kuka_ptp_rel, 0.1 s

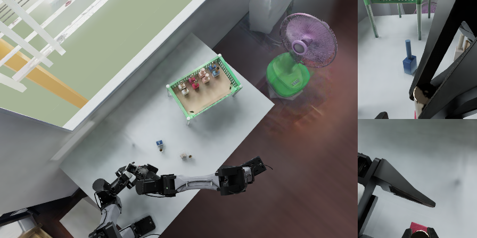R joints 69 113 85 -19 25 24, 255 151 118, 61 41 -68, 56 -83 0, 16. L joints 1 90 19 37 70 35, 263 159 85, 28 -94 -20, -96 -28 -3, 58. Camera 194 -35 1322, 15 -8 -99, -46 -89 0

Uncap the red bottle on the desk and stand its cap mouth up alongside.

R: PTP_REL {A1 -0.01, A2 -0.02, A3 0.07, A4 -0.06, A5 0.00, A6 0.00}
R: GRIP(0.0)
L: PTP_REL {A1 -0.04, A2 0.10, A3 -0.02, A4 0.25, A5 -0.07, A6 -0.16}
L: GRIP(58.6)
